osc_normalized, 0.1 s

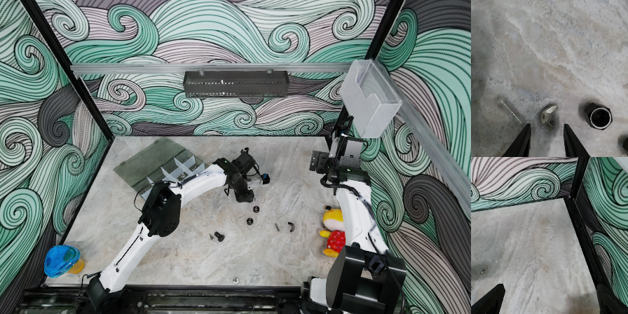R 400 -400 245, 76 -15 -64, -20 -98 0, 92. L 387 -131 24, 8 -39 -92, -97 -22 1, 33. Camera -109 -85 866, 64 1 -76, 1 -100 -1

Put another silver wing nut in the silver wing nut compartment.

[0.000, 0.000, 0.000, 0.000, 0.000, 0.000, -1.00, 0.004, -0.010, -0.017, 0.000, 0.000, 0.000, 0.28]
